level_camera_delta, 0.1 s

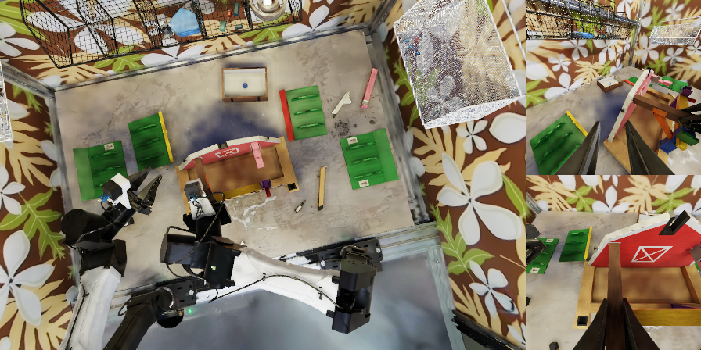R -150 682 4, -21 65 73, 96 1 27, 18. L -282 659 54, 58 17 80, 81 -7 -58, 34. Camera 867, 0 100 8, 100 0 0

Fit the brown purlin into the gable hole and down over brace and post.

R502508496502500499482 L500500500500500500501
